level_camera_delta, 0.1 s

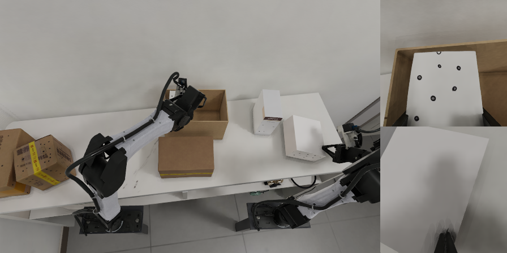R 559 837 345, -41 71 57, 91 34 24, 0. L -37 757 488, -10 72 69, 99 14 0, 65. Camera 920, 1 89 46, 100 -2 0

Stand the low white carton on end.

R514530486487497501500 L500500500500500500490
